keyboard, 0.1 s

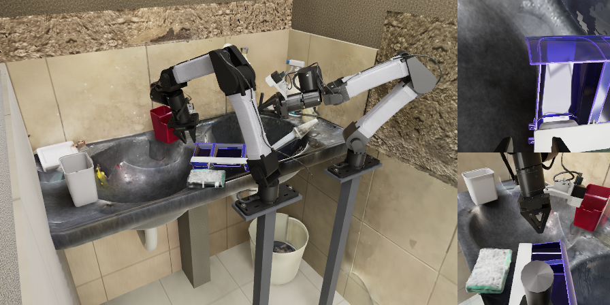R 104 446 1084, -96 26 7, 7 0 100, 8. L -142 571 1116, 19 97 17, 98 -17 -12, 30. Camera 663, 0 49 87, 100 0 0

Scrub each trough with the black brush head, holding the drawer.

R> x8 L> r1
